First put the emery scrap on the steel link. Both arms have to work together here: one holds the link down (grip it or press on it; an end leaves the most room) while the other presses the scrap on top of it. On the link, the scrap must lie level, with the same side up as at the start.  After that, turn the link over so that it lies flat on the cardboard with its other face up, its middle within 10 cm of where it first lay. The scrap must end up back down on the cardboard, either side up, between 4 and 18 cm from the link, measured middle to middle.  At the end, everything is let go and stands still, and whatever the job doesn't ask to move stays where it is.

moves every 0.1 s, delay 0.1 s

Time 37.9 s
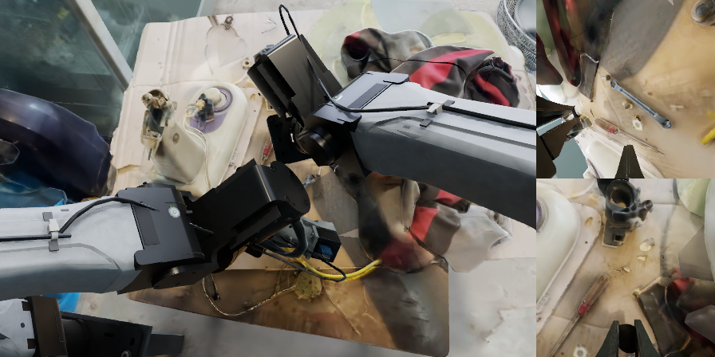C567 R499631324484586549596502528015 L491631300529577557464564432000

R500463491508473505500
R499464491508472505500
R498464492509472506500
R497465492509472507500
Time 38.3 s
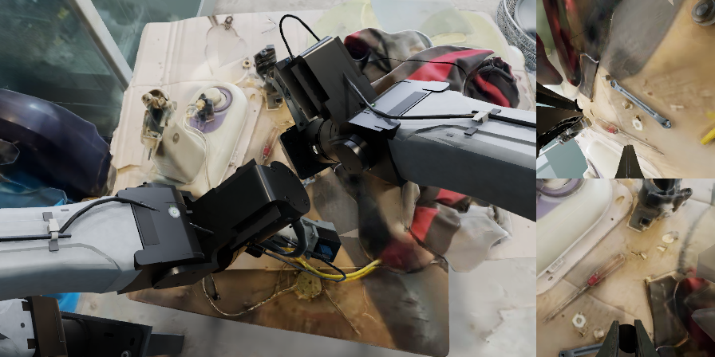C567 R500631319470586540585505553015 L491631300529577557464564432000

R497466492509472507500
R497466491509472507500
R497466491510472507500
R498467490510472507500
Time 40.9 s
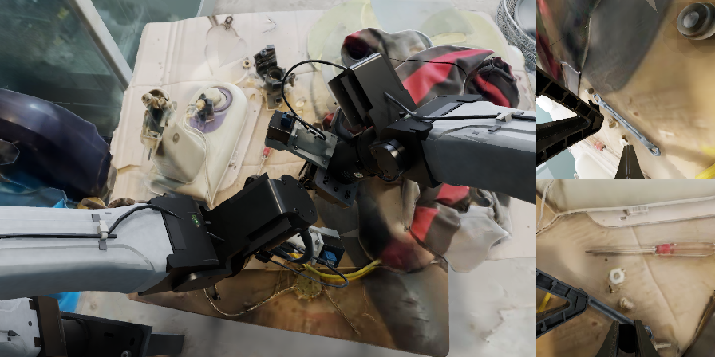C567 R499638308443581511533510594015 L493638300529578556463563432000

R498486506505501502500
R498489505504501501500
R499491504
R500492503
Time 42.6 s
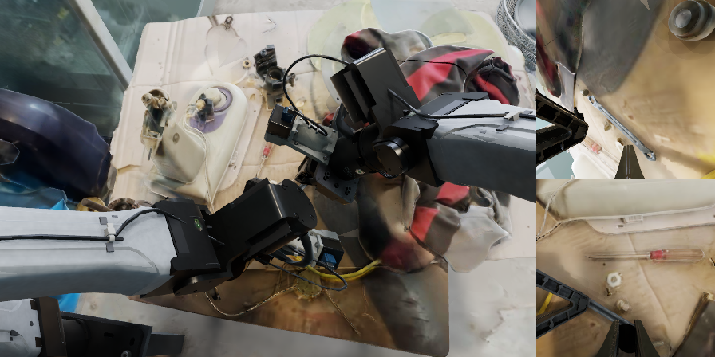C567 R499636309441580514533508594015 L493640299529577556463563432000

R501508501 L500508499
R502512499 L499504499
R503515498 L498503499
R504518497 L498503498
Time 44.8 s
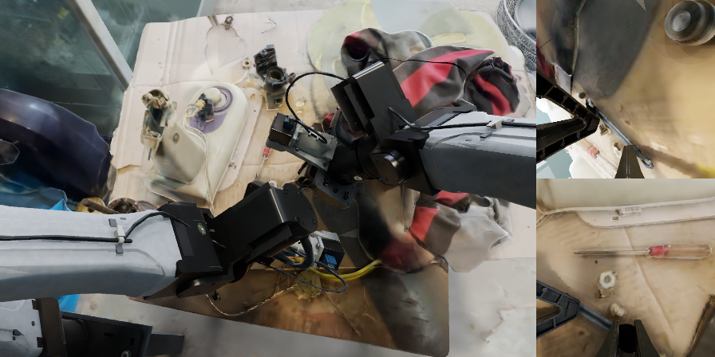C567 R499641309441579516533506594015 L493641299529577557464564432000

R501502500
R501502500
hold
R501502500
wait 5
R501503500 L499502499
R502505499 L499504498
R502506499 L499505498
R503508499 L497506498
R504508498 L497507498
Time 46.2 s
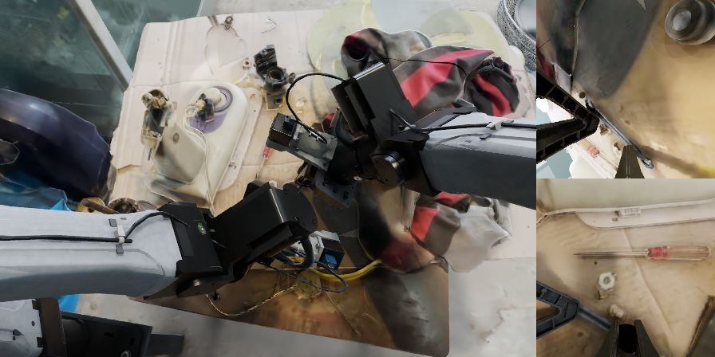C567 R498641310440579516533505594015 L493641299529576557464564432000

R504509498 L497507497
R504509498 L497507497
R504509498 L497507497
R504507498 L497505498
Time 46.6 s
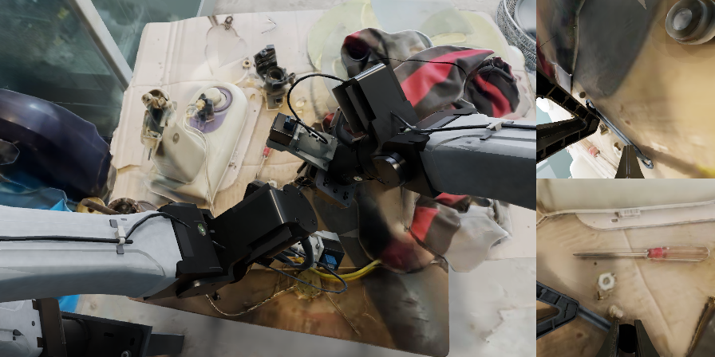C567 R498641310440578517533505594015 L493641299529576558464565433000

R503505498 L498504498
R502504498 L498504498
R502504498 L498504498
R502504498 L499503498
R502504498 L499503498
R502504498 L499503498
R502504498 L499503498
R502504498 L499503498
R501503499 L499503499
R501503499 L499503499
R501503499 L499503498
R501503499 L499503498
R501503499 L499503498
R501503499 L499503498
R501503499 L499503498
R501503500 L499503499
R501503500 L499503499
R501503499 L499503498
R501501499 L499502499
R500499499 L500500500
R500499500499500499514
R500499500499500499508
hold
R498499499
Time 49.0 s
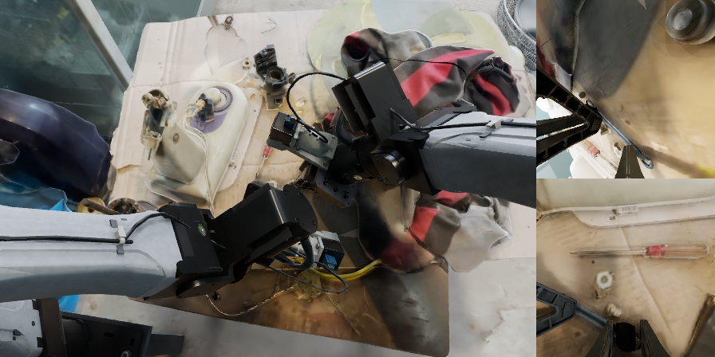C567 R499641310441579516533506594024 L493641299529576558464565433000

R498498500
R498498500
R498498500
R498498500
R498498500
R499498500
hold
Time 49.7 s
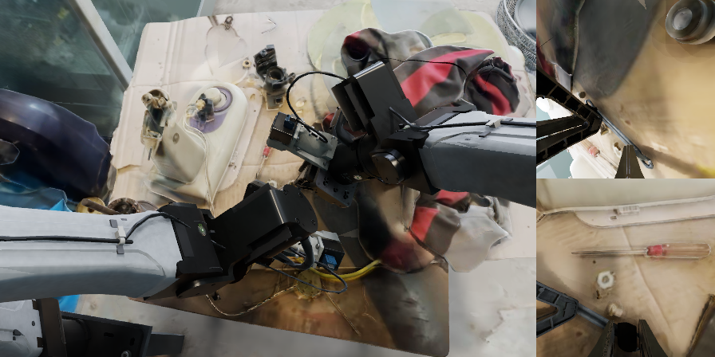C567 R499641310441579516533506594023 L493641299529576558464565433000

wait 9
R499499500501500500494
R499499500501500500494
R500499502501500500489
R502499502501501500490
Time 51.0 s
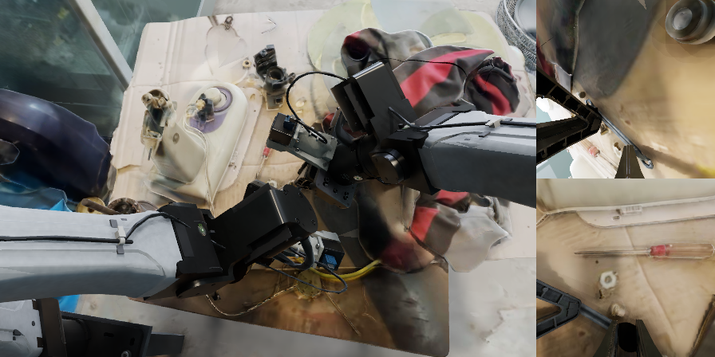C567 R498641309440579514533508594016 L493641299529576558464565433000

R501499503502501499492
R501500502501501499495
R501500502501501499495
R499485508504501501504
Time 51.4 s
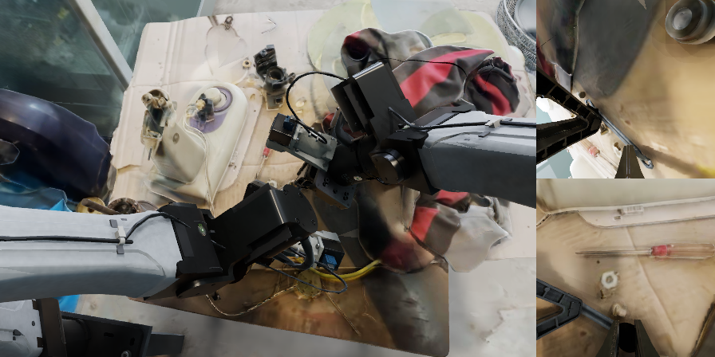C567 R498641309440579514532508594015 L493641299529576558464565433000

R496471512507501502500
R494463514508501503500
R490455519508506503500
R486448524509511503500
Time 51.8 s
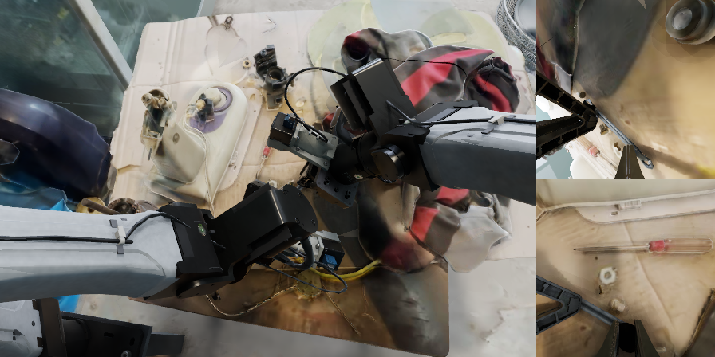C567 R500641309444582514534508594015 L493641299529576558464565433000

R480451531509517504500 L500500499
R477459532509521504500 L500499499
R480478529506521504500
R483491525505519504500
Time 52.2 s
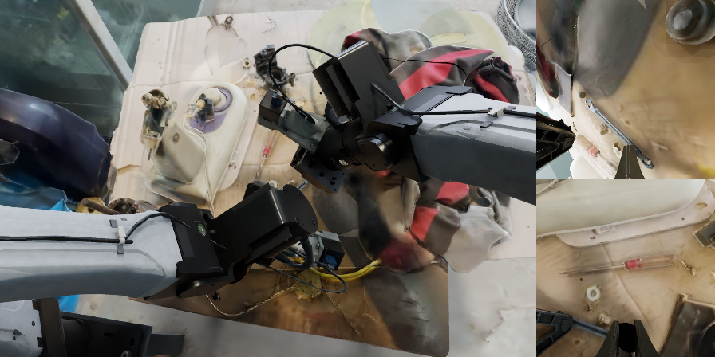C567 R497635315450583525548502588015 L493641299529576558464565433000

R487497521504515504500
R490500514503509504500
R489497512504505505500
R489496509504502506500
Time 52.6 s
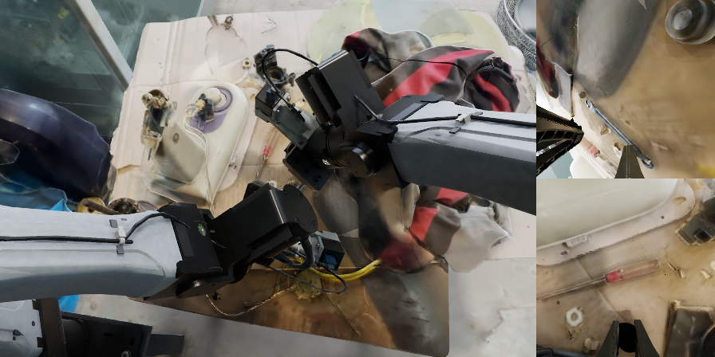C567 R496639319456583533560500580015 L493641299529576558464565433000

R490497506503501505500
R490498503502500505500
R491498502502499505500
R491499501502499505500
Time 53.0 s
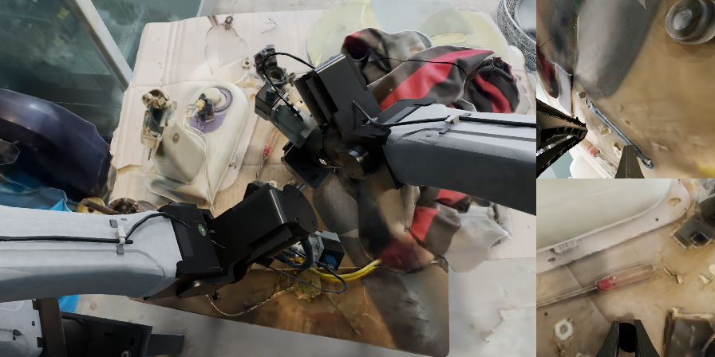C567 R495641321456583535561499579015 L493641299529576558464565433000

R492500500502499505500
R493501499501499504500
R493499498501499504500
R494499497500499504500
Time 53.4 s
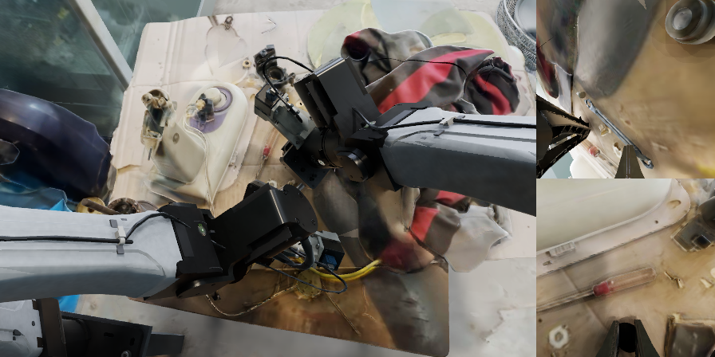C567 R495642322455581537561499579015 L493641299529576558464565433000

R494499497500499503500
R494499497500499503500
R494499497500499503500
R494499497500499503500
R494499497500499503500
R494499497500499503500
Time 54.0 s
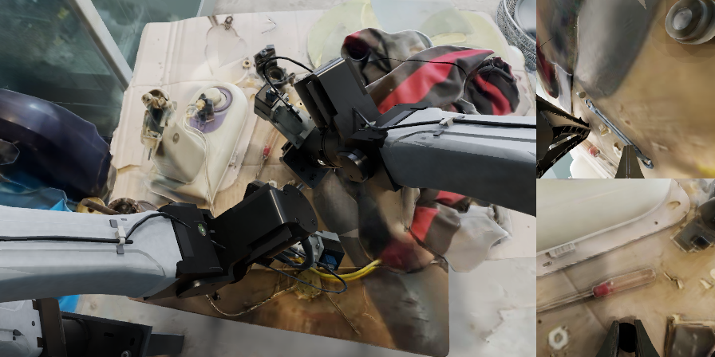C567 R495642322455581537562499579015 L493641299529576558464565433000

R495499497500499503500
R496499497
R497499497
R497499497
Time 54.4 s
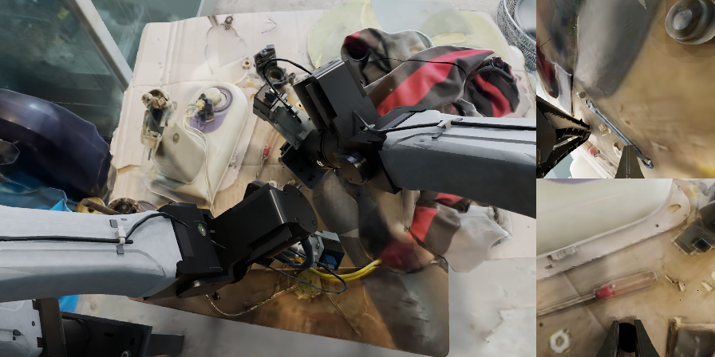C567 R494642322454580538562499579015 L493641299529576558464565433000

R497499497
R498499497
R498499497
R498499498
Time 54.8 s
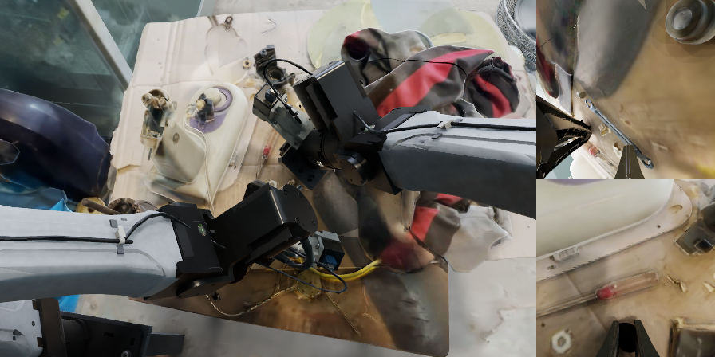C567 R494642322453580537562499579015 L493641299529576558464565433000

R499499498
R499499498
R499499498
R499499498
R499499498
R499499498
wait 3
R499499499500500500516
R500499499500500500516
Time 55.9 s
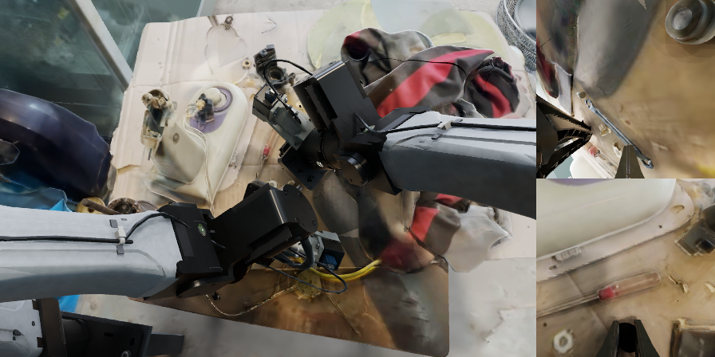C567 R493642321452580537561500579017 L493641299529576558464565433000

R500499499500500500510
R501498500
R501498501
hold
R498484505502500502500
R495470509505500503500
R494463511506500504500
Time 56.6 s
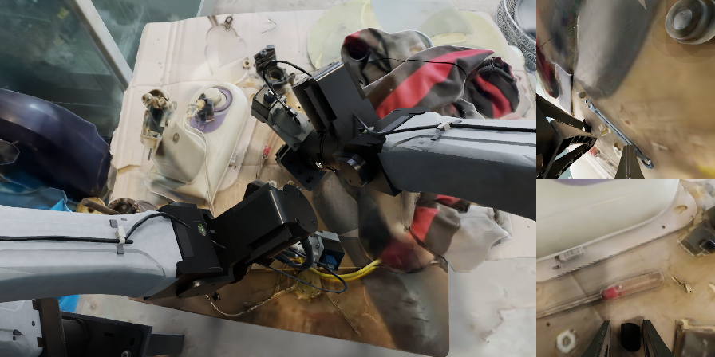C567 R493642321452580536561501579030 L493641299529576558464565433000

R495449510506501506500
R497436509506501509500
R497428509507501511500
R501428504505502514500
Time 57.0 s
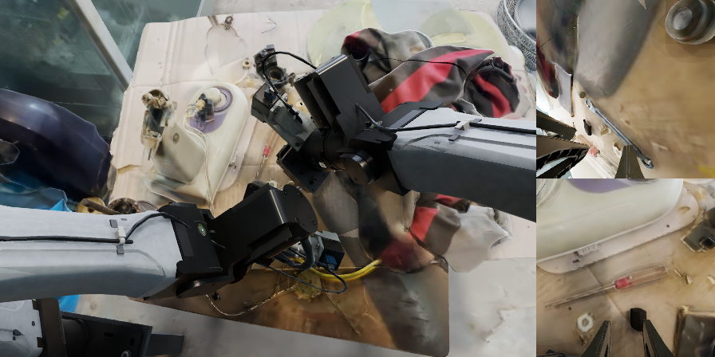C567 R493635317451580533560503580030 L493641299529576558464565433000

R505433497503502516500
R510439492500503517500
R515446487498503517500
R516450485496503517500
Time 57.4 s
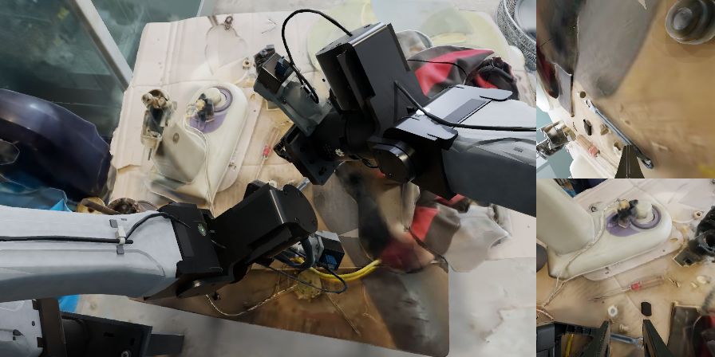C567 R494618313440572534559511580030 L493641299529576558464565433000

R515451484496503517500
R515448486496503519500
R514446487496502520500
R513453490496502518500
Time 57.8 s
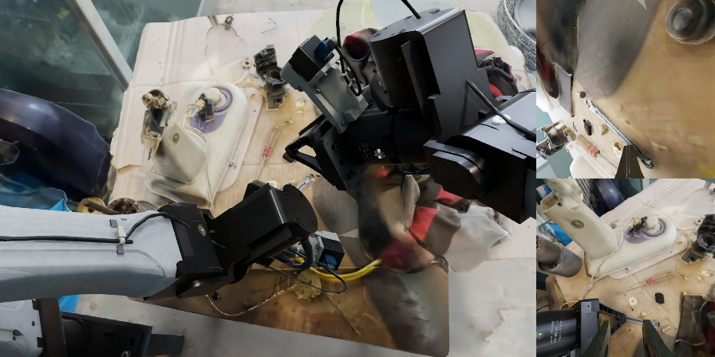C567 R498606307429563531557526578030 L493641299529576558464565433000

R512452491495502519540
R512451492495502521540
R511458496496502517529
R510453498497502519511
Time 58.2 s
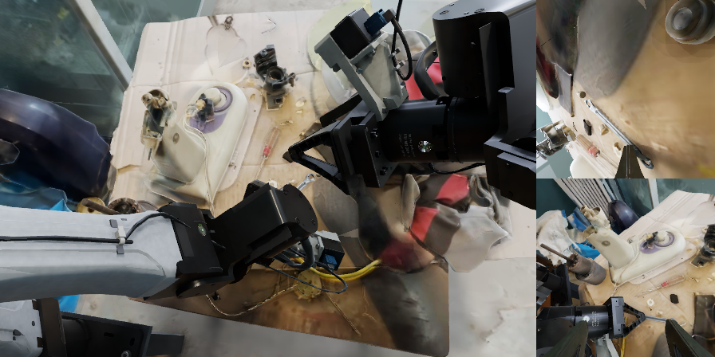C567 R501595303419552528552541575072 L493641299529576558464565433000

R510450500496502521505
R512445502496503524500 L507481502500501497500
R512443501495502526500 L513463505501501494500
R513445500493502526500 L514452505499497491525
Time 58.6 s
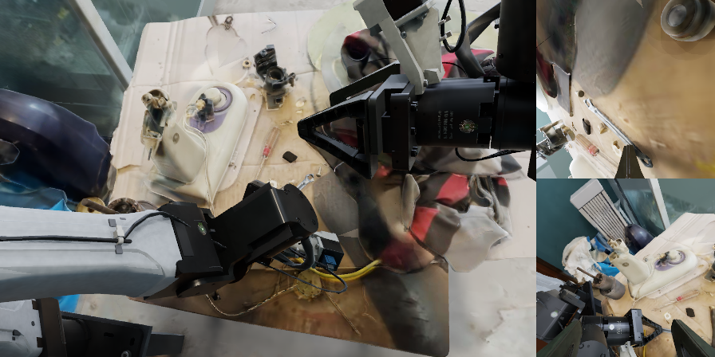C567 R503582303410534528543554573080 L492641299527578556462563432000

R513447499490501525500 L518443509498491486525
R513448500489501525500 L523443513497484481516
R514448500489501525500 L523451514496479478500
R515451500487502524500 L519461515494476478500
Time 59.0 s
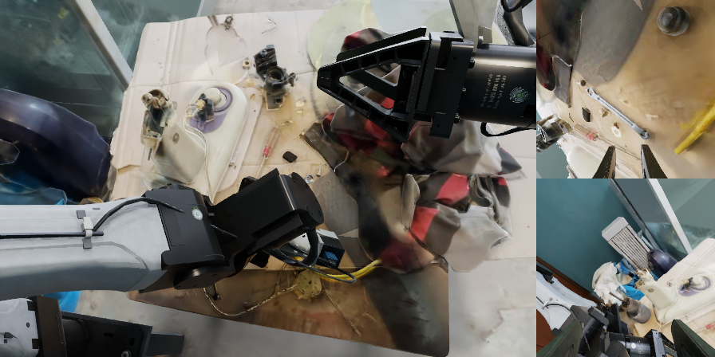C567 R505566304404509527526565571080 L491636296522583550465555424024

R515453501486502524500 L517465515493474479500
R512481501488502519500 L517467515493474479500
R509508502488502513500 L518469514494476480500
R507523505489503507500 L517473514496480483500
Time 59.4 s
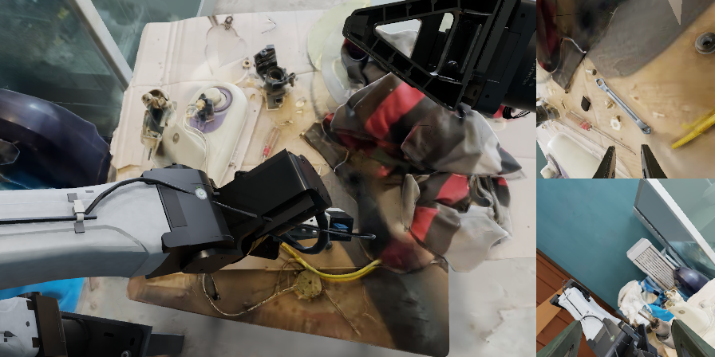C567 R507556302404488526509573568080 L491633297520587545489548413024

R506515509492504504500 L516475514496479484500
R506500509497504503500 L515475514494478483500
R506491509501505503500 L515474514493476482500
R506491509502505502500 L516474514492475482500
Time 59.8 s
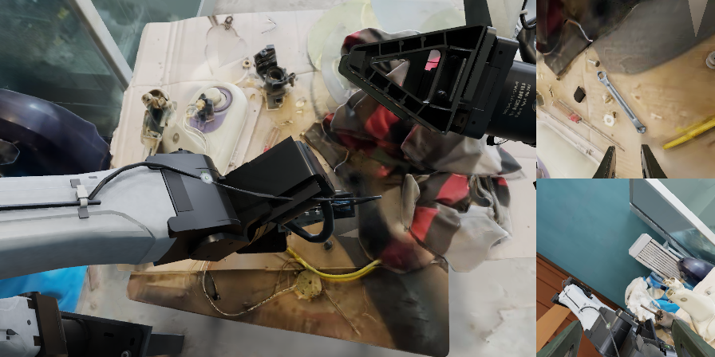C567 R507563301404487525505580560080 L490632296517590540508539408024

R506492509502505502500 L517474514492474482500
R506492509502505502500 L517475514492474483500
R506492509502505501500 L516475514492474483500
R506492509502505501500 L516475514492474483500
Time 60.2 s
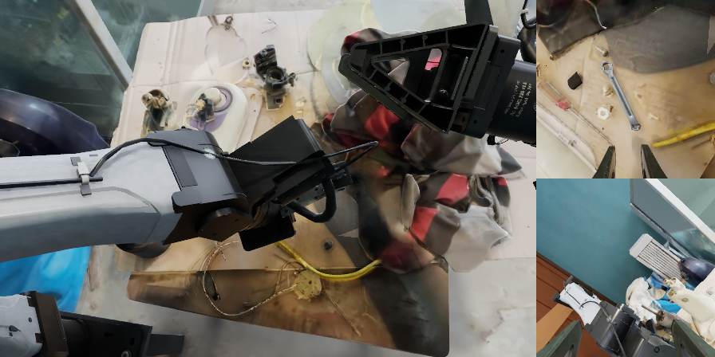C567 R507562301404487525505580560080 L490632296515594531532525409024

R506492509502505501500 L516476514492474483500
R506492509503505501500 L516476514492474483500
R506492509503505501500 L516485514494477484500
R506492509503505501500 L515491514496481485500
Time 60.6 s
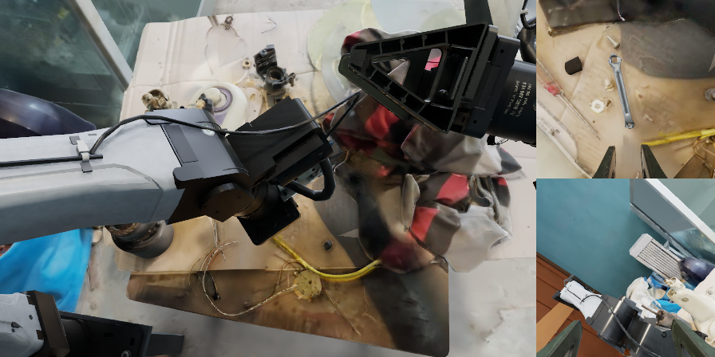C567 R507562301404487525505580559080 L490632296516596522555510417024

R506492509503505501500 L515492514499486488500
R506492509503505501500 L510495513501491492500
R506492509503505501500 L508497512503494494500
R505492508502504501500 L506498513504496495500
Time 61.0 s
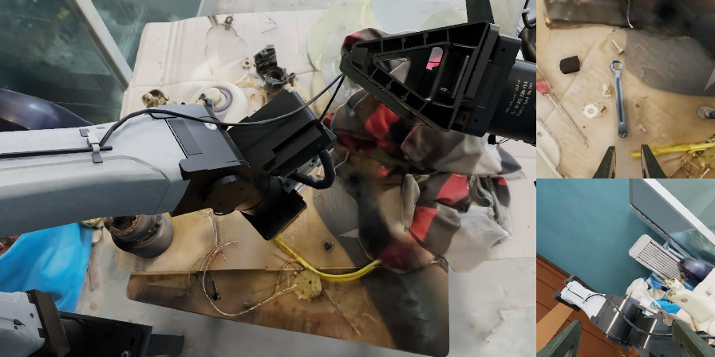C567 R508562302404487526505580559080 L492633296520596518565501424024

R503492505502503501500 L506497513505496495500
R501493503502502501500 L506496513505497495500
R501493502 L506496513505497495500
R500493501 L506496513505497496500
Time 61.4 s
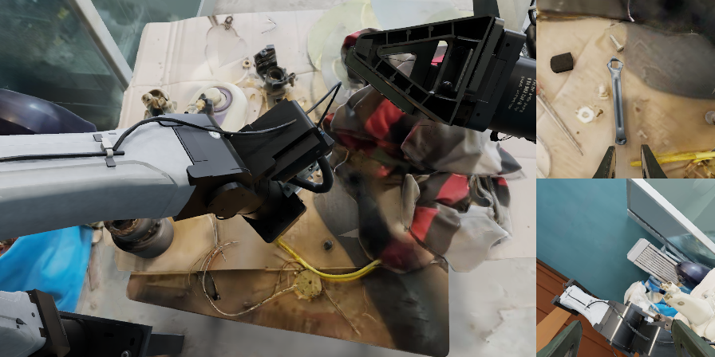C567 R509562303405487529507580559080 L492637296521596518565500424024

R500493501 L506494514505497496500
R500493500 L506490514505497495500
R500493500 L507488514506497495500
R500493500 L507487514506497495500
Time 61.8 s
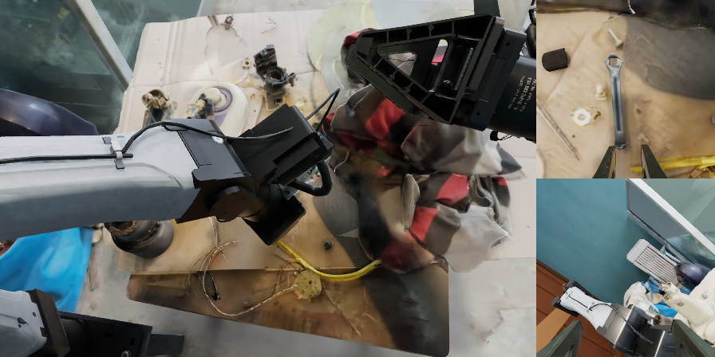C567 R509562303405486530507580559080 L492639296520596517565500424024

R500493500 L507486514506497495500
R500493500 L507486514506497495500
R500493500 L507486514506498495500
R500494500 L508486515506498495500
R500494500 L508486515506498495500
R500495500 L508486515506498495500
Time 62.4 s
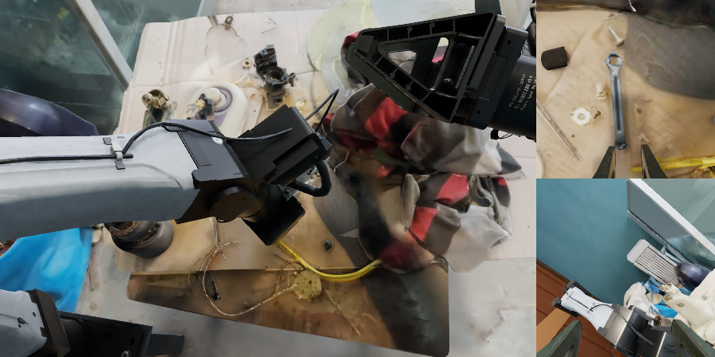C567 R509562303406486530507580559080 L491639295520596517566500425024

R500496500 L508486515506498495500
R500496499 L508486515506498495500
R500497500 L506487512505498496500
R500497500 L506488509504499497500
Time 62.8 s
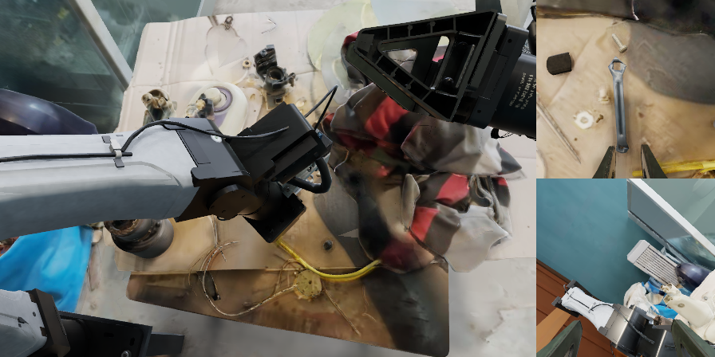C567 R509561304406486530507580560080 L492639297522596518566499425024

R500497500 L506488508504499497500
R500497499 L506488508504499497500
R500497499 L506488508504499497500
R500497499 L506488508504499497500
R500497500 L506488508504499497500
R500497499 L506488508504499497500
R500497499 L505489506503499497500
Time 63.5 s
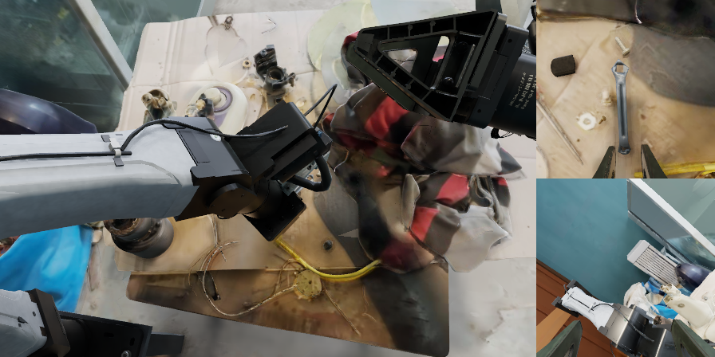C567 R509561304406486530507580560080 L492638298522596520567500425024

R500497499 L504491504502499498500
R500497499 L503494503
R500497499 L503495503
R500497499 L502496502
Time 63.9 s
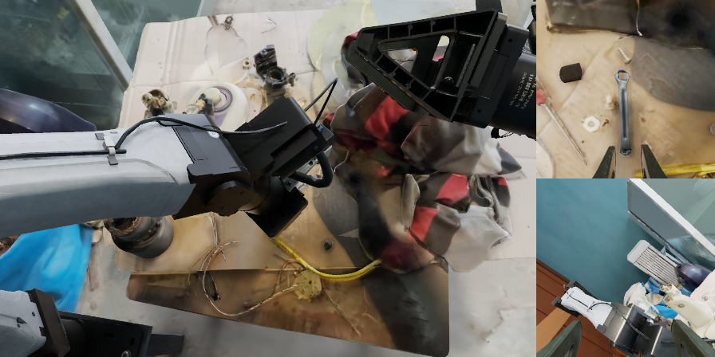C567 R509561304406486530507580560080 L493636299523595521567500426024

R500497499 L501497501
R500498499 L502497501
R500498499 L501497501
R500498499 L501496501
L502497501
R500498499 L502497501
L502497501
L501497501
L502497501
L501497501
L501497501
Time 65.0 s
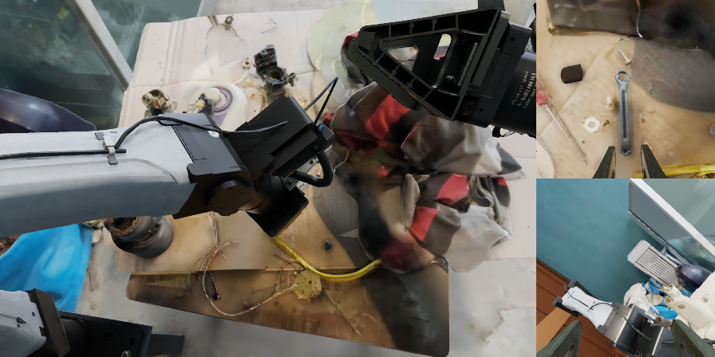C567 R509561303406486530507579560080 L493636299523595522567500426024

L501497501
L500505502
L499514503
L498517501
L491523495498501503500
L487528492497501505500
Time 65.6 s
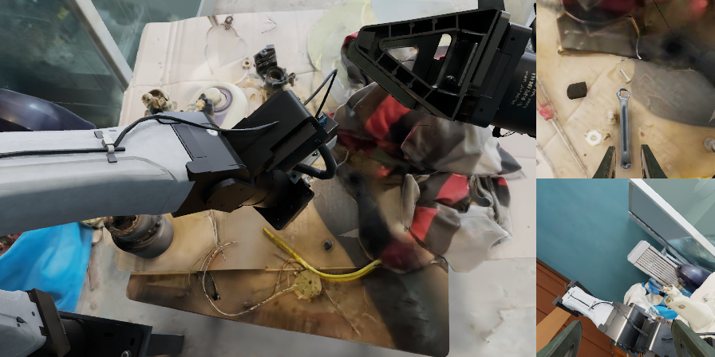C567 R509561303406486530507579560080 L496635301529592525568499426024

L486529491496501506500
L487528491496501506500
L487527491496501506500
L488523492496501506494
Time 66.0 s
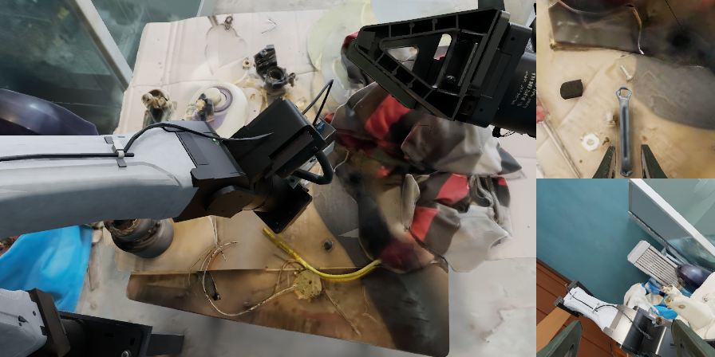C567 R509561303406486530507579560080 L496638301529592525568499426024

L488520492496501506494
L489517492497501505488
L490516493497501505489
L490516493497501505492
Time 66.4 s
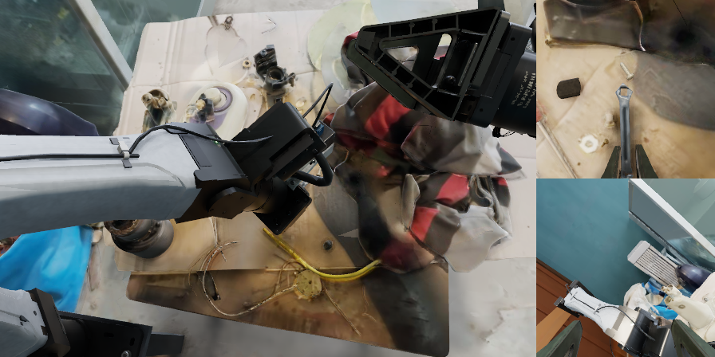C567 R509561303406486530507579560080 L495640301528593525568499426011

L490515493497501505495
L490514493497501505495
L490514493497501505500
L490513493497501505500
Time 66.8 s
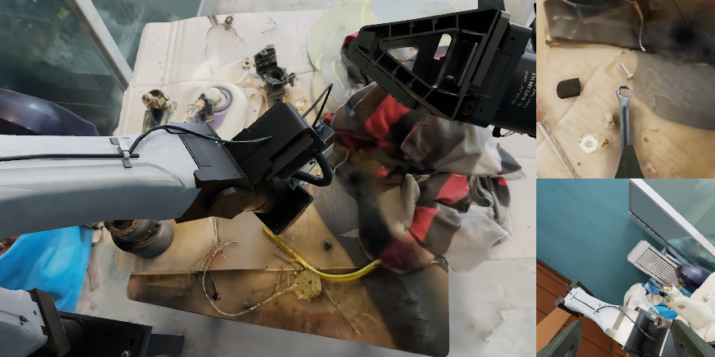C567 R509561303406486530507579560080 L495640301528593525568499426000

L491513493497501505500
L495498496498501503504
L500484500500501500500
L507473504502501497500
L507459502503501491500
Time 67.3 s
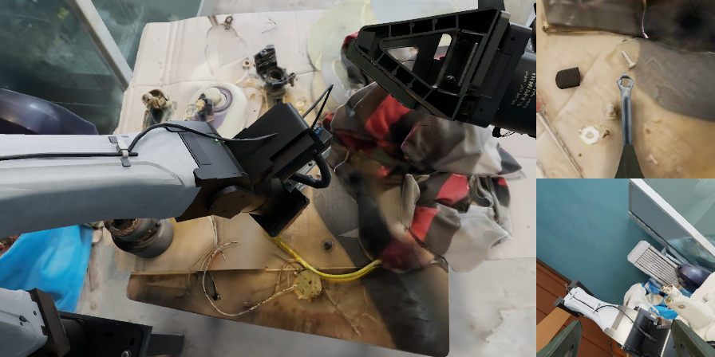C567 R509561303406486530507579560080 L494639300525594523568500426000

L501455497502500489500
L496459492500500489500
L493463485497499486500
L488468479495499483500
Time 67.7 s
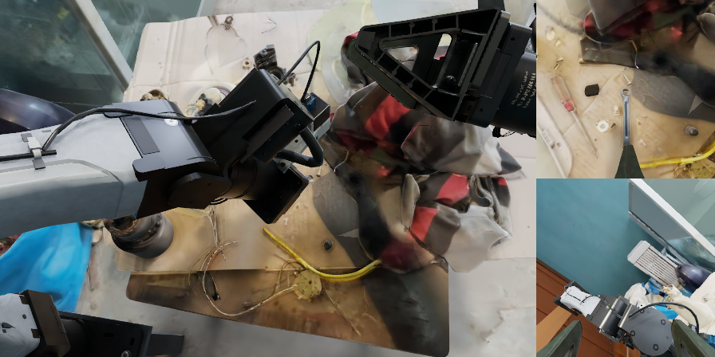C567 R509561303406486530507579560080 L495623301537588529568496427000

L487482478494499486500
L486485476494500485500
L487484475493500483500
L487488477493500486500
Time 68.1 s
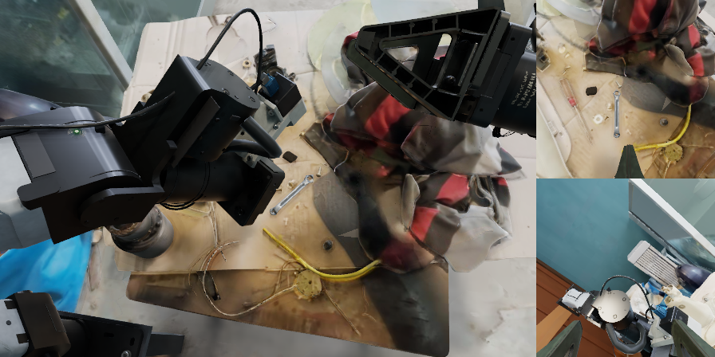C567 R509561303406486530507579560080 L492611297552580530568483429000

L490483477493500484500
L489483475493500483500
L490490478493501487500
L491484479493501484500
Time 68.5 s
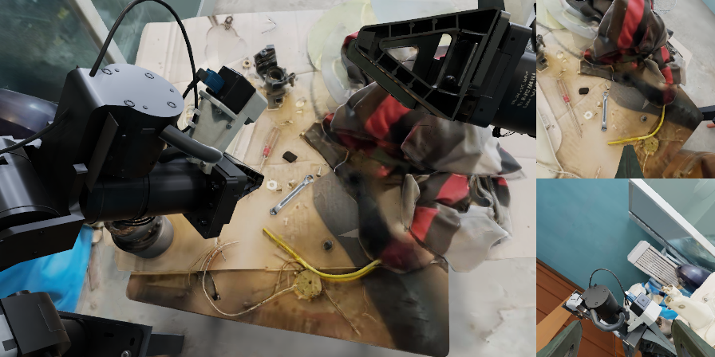C567 R509561303406486530507579560080 L488601292567568531564469430000

L492483479493500482500
L493491482493501487500
L496486484493501485500
L497486485492501483500
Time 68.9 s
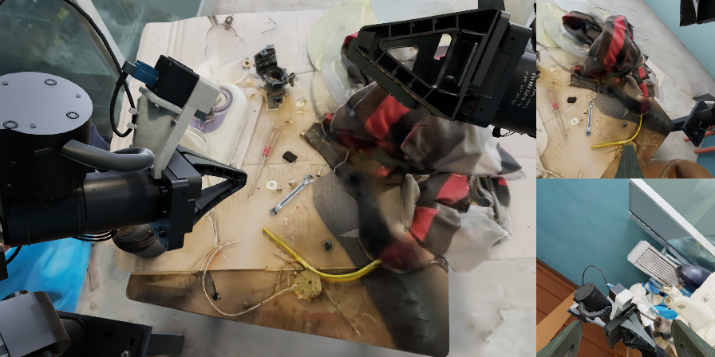C567 R509561303406486530507579560080 L485590289579553533558456432000

L497480485493501479500
L498476486493501478500
R489500491500496500500 L501479489492501479500
R479500482500492500500 L503481492491501479500
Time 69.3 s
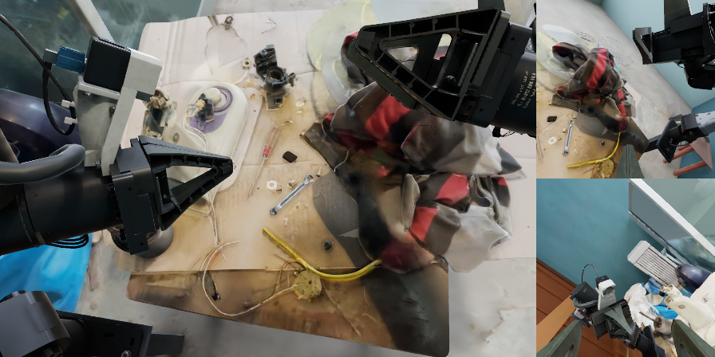C567 R509561303406486530507579560080 L484576286589529535545443432000

R472500475500489500500 L505482495491501479500
R470500472500488500500 L506484497490501480500
R480500481500492500500 L506485499490500480500
R490500490500496500500 L507485500491500480500
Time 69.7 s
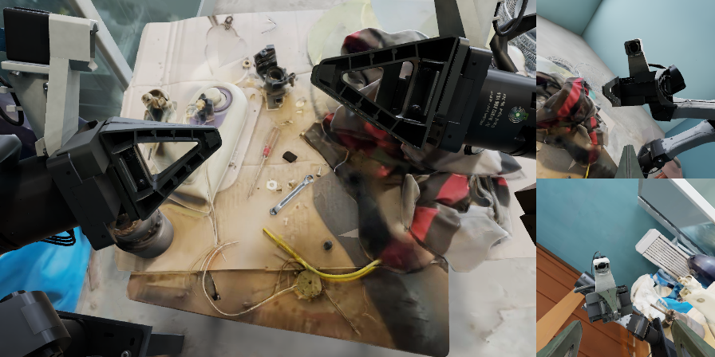C567 R500561296403485519500579561080 L484561286593500536527432432000

R497500497 L512488502491500480500
R498500498 L516492504491500482500
R498500498 L517508506489500491500
R499500498 L519525507490499498500
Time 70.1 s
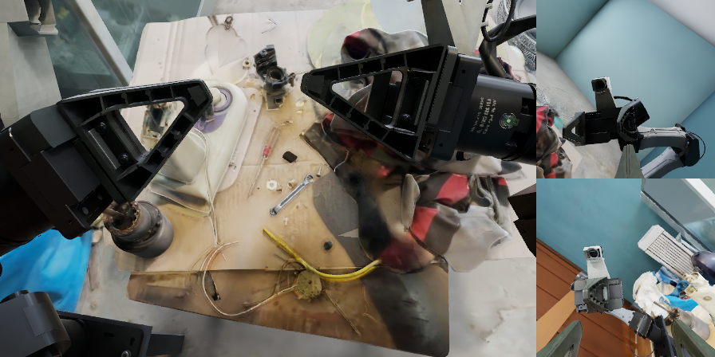C567 R499561295403485517499579561080 L485548286590474536506427432000

L520529506492499500500
L521532505494500501500
L519533505494500503500
L516531503495500504500
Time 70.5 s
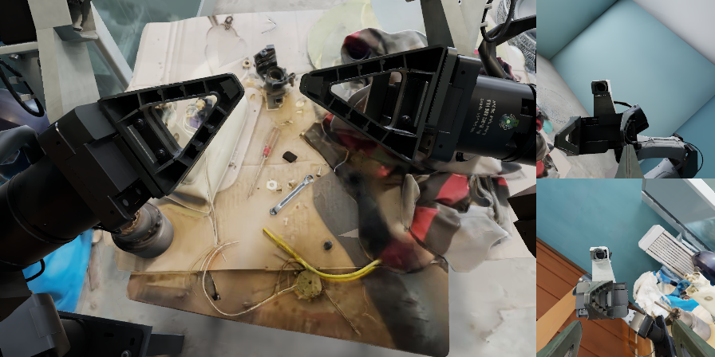C567 R499560294403485517499579561080 L490550287587469538501424435000

L514527501496501503500
L513526500497501503500
L514526499497501503500
L514527499497501504500
